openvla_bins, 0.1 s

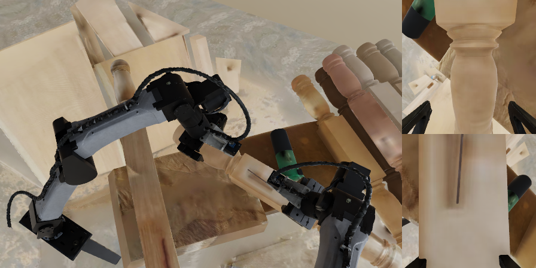R 227 162 753, -24 4 97, 56 -81 17, 57. L 24 27 795, 33 46 83, -56 80 -22, 93. Camera 912, 0 -49 -87

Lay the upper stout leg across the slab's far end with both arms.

128 128 129 128 128 128 55 130 130 132 128 128 129 254
